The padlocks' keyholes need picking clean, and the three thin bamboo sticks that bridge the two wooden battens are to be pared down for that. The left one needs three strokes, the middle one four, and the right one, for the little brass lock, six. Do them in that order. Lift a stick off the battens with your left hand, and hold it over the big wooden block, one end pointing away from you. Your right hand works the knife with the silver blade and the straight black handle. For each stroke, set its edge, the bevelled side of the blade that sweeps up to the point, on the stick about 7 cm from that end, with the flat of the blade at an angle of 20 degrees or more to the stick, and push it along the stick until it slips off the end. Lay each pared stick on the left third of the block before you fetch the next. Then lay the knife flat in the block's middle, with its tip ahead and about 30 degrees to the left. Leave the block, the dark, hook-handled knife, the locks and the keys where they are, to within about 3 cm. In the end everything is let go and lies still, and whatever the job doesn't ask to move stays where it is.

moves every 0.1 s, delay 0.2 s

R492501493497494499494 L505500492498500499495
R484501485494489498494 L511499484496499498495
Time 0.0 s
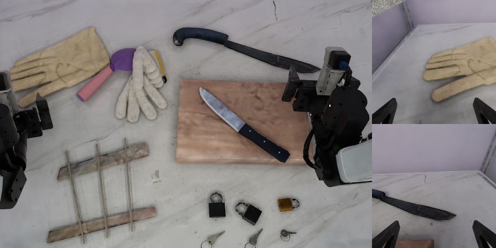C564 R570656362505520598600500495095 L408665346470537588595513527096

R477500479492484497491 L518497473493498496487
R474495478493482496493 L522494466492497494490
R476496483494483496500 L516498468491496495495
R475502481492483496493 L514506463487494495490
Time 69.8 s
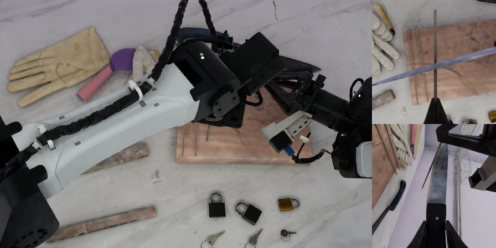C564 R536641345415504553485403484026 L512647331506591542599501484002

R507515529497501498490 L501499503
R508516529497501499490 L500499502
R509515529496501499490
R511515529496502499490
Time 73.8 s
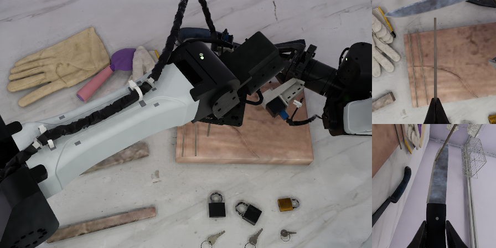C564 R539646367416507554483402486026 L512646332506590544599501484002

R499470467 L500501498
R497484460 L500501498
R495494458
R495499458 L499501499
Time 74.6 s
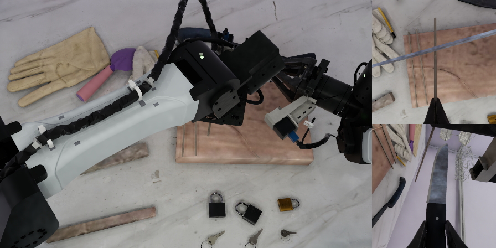C564 R537637346416508553483402488026 L512646332506590544599501484002

R501494499 L499502499
R501494500 L499502498
R501499499 L499502498
R500505498 L499502499
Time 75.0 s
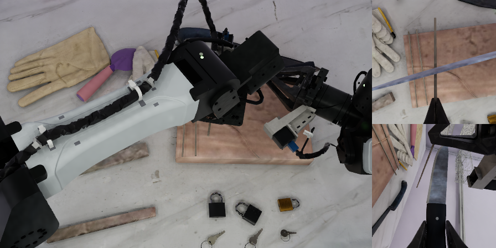C564 R537638344416508553483402488026 L512646332506590544599501484002

R500514497 L499502499
R500522497
R500520500
R501511502
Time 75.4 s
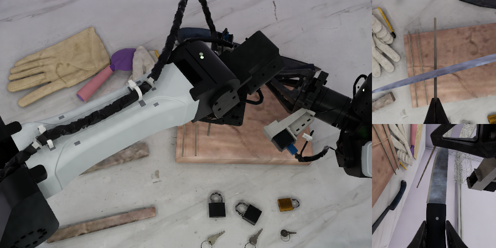C564 R537641343416507553483402487026 L512646332506590544599501484002

R503512511
R504514519 L501500502
R506516527 L501499502
R506516530 L501499502
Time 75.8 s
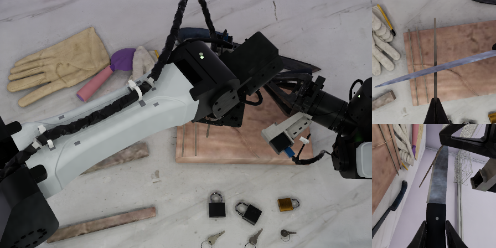C564 R537642345416505553484403484026 L511647331506590542599501484002

R506516529 L501499502
R507515529 L501499503
R508515529 L500499502
R509515529497501499490 L500499502
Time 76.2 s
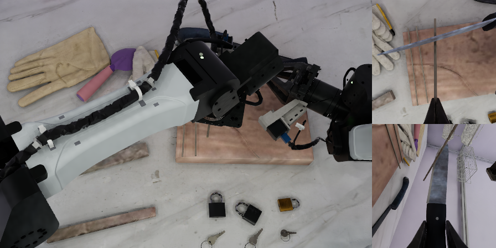C564 R537645354415505553484403484026 L512647331506590542599501484002

R509515529497501499490
R509514529496501499490
R509495526496500500490
R509475523496500500490
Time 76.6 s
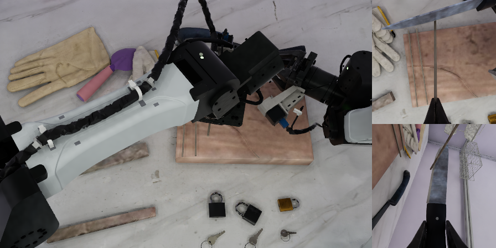C564 R538647363416505554483403483026 L512646332506590544599501484002

R505469502
R501468480
R498474467
R497487463
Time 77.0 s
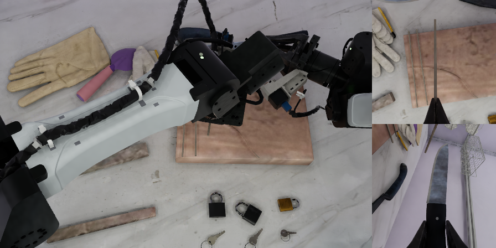C564 R539640366416506554483403484026 L512646332506590544599501485002

R496497467497500500490
R496502471497500500490
R497501476
R497498481
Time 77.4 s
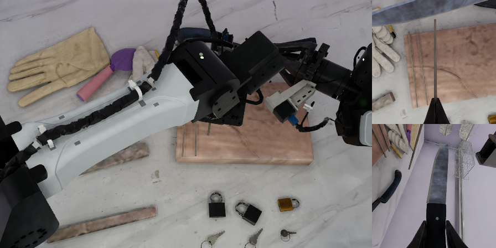C564 R538636354416507554483402486026 L512646332506590544599501485002

R498496487
R499497490
R499498492
R499499491
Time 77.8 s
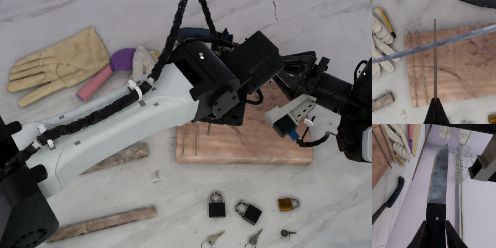C564 R537636349416507554483402487026 L512646332506590544599501485002

R499498491
R499497491
R499496491
R499496494
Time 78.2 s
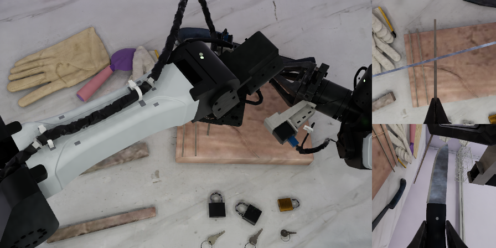C564 R537637346416508554483402488026 L512646332506590544599501485002

R500496497
R500496499
R500496500
R500497500
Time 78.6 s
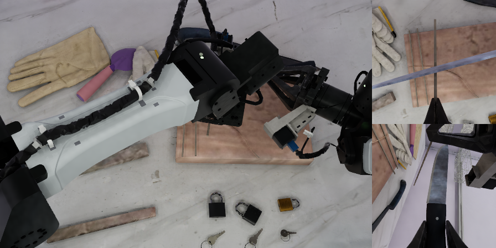C564 R537637344416508554483402487026 L511646332506590544599501485002

R500496500
R500497500
R500498500
hold
hold
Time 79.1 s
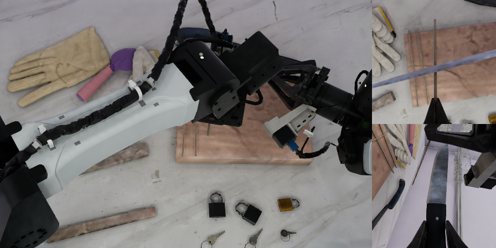C564 R537636344416507554483402486026 L512646332506590543599501484002

hold
R501509499
R501518498
R501525497
R501529496
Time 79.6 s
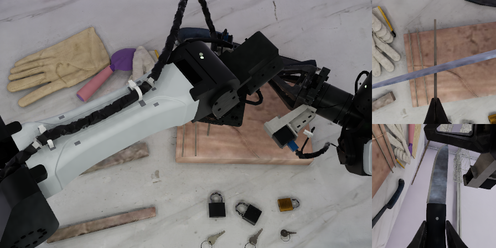C564 R537637344416506554483403485026 L512646332506590543599501484002

R501519499
R501511502
R502514511 L501499502
R504517519497500500490 L501499502
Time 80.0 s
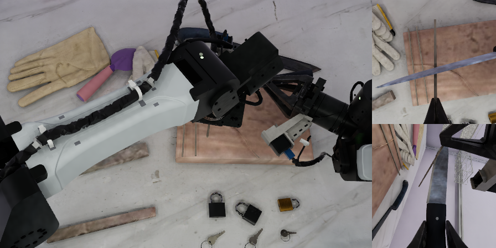C564 R537642343416506554483403484026 L511647331506590542599501484002

R505520527496500499490 L501499502
R506520529496500499490 L501499503
R505520528496499499490 L501498503
R506521528496499500490 L500499503
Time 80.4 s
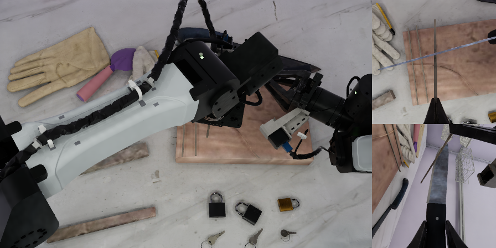C564 R537644349416505554483403483026 L511647331506591542599501484002

R507522528496500500490 L500499503
R509522528495500500490 L500499502
R509522528495500500490
R510522529495500500490
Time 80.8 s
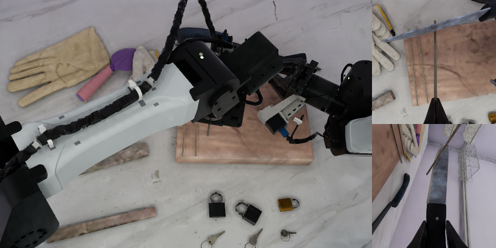C564 R537647358416505554483403483026 L512647332506590543599501484002

R509506526495500499490
R508490523495499499490
R503476498496499500490 L500501498
R499468474 L499501498
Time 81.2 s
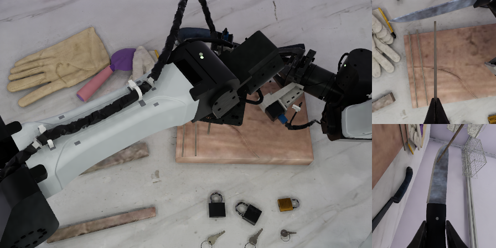C564 R539649366416506555483403485026 L512646332506589544599501485002

R497473457 L499501498
R495484455 L499501498
R495497459496499500490 L499501498
R496505465495499500490 L499501498
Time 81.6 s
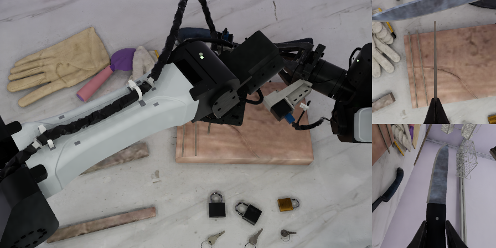C564 R539637356416505555483403482026 L512646332506589544599501485002

R495505470496499500490 L499501498
R497504482497500500490 L499501498
R498504492 L499501498
R500504500 L500501498
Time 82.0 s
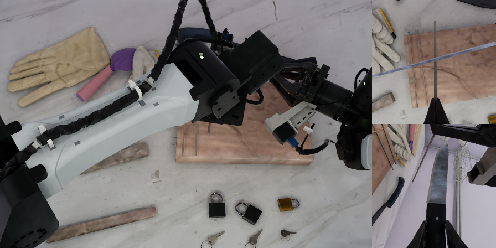C564 R537637345416506554483403484026 L512646332506589544599501485002

R501504502
R501509500
R500514498
R500521495
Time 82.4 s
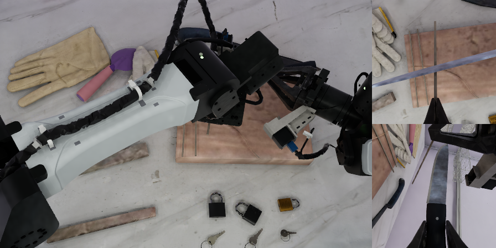C564 R537637344416506554483403485026 L511646332505590544599501485002

R500527495
R500521498
R500512502
R502514511 L501498503
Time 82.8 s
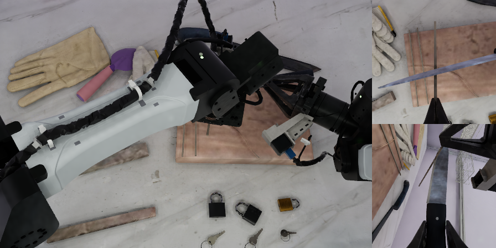C564 R537642343416506554483403485026 L511647331505590542599501484002

R503517519 L501499503
R504520526497500500490 L501498503
R505521528497500499490 L501498504
R505520527497499499490 L501498504
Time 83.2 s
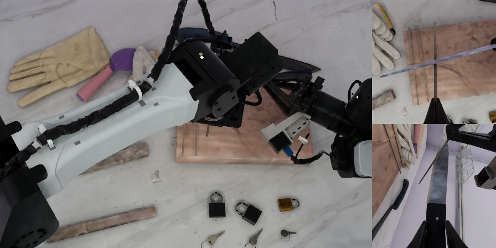C564 R537644347416505554483403484026 L511647331506591542599501484002

R505520527497499499490 L501498504
R506521527497499500490 L501498503
R508522527496500500490 L501499502
R509522527496500500490
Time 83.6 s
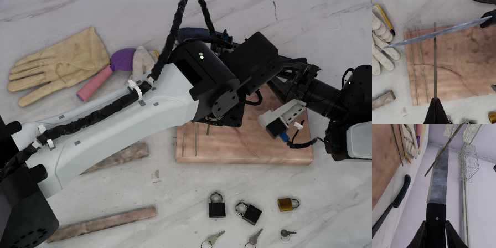C564 R537647356416505554483403483026 L511647332506590543599501484002

R509520527496500500490
R508502526496499499490
R508484524496499499490
R503471499497499500490 L499502498
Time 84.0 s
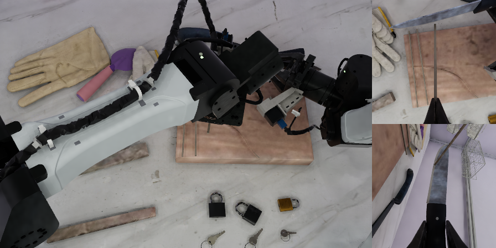C564 R539651364417506555483403484026 L512646333506589544599501485002

R499464474 L499502497
R496471457 L499502498
R495484455497499500490 L499502498
R495496459496499500490 L498502498
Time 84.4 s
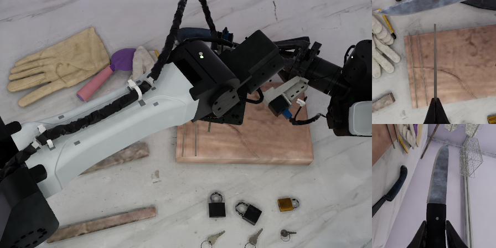C564 R539639360417505555483403483026 L512646333506589545599501485002

R496504465495499500490 L499503497
R495504469496499500490 L499503497
R496503482 L498503497
R498503492 L498503498
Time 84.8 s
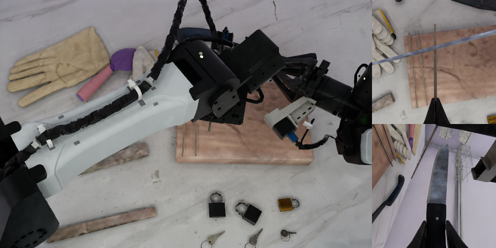C564 R538637347416506554483403485026 L512646333506589545599501485002

R500503500 L499502498
R501504501 L500502498
R500510499 L500502498
R500514497
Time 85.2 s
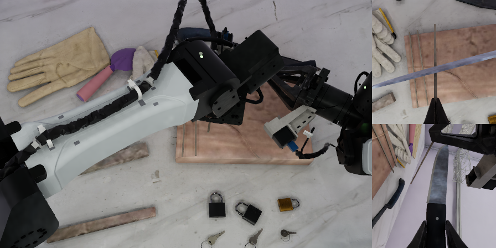C564 R537637345416506554483403485026 L512646332506590544599501485002

R500522495
R499527494
R499521498
R500512501
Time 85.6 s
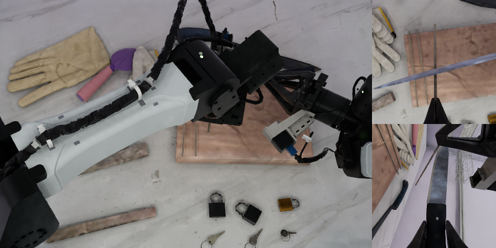C564 R537642343416508554483402488026 L512646332506590543599501484002

R502514510 L501499503
R503517517 L501499504
R504520525 L501499504
R505521527 L501499504
